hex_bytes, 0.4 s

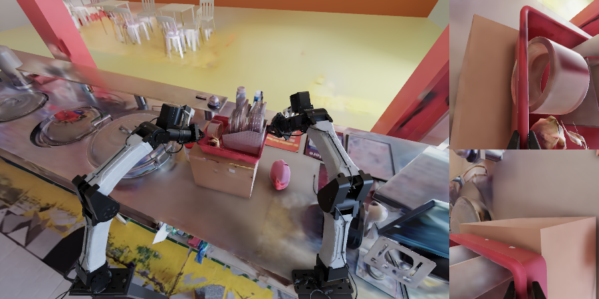R 180 547 616, -51 68 53, 66 71 -27, 15. L -108 543 585, 59 59 55, 80 -51 -30, 8. Camera 836, -2 74 68, 100 2 0

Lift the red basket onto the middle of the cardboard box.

8127FF7F780B7FD7F8E3080A8077F47FE7FD7F3FBA
